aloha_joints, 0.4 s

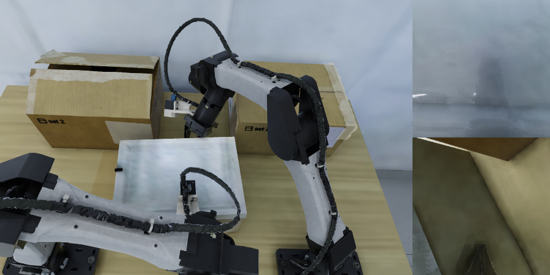R joints 35 135 114 -81 -40 -27, 278 15 86, -50 43 -75, 65 -38 -66, 0. L joints -95 105 75 -70 -29 -102, 55 9 100, 50 10 -86, 10 -99 -6, 81. Camera -116 -4 720, 56 -4 -83, 1 -100 6
[-1.658, 1.832, 1.312, -1.215, -0.505, -1.782, 0.87, 0.604, 2.360, 1.989, -1.417, -0.699, -0.467, 0.00]

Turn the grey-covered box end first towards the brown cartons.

[-1.662, 1.711, 1.182, -1.121, -0.650, -1.670, 0.86, 0.631, 2.236, 1.815, -1.401, -0.737, -0.375, 0.00]
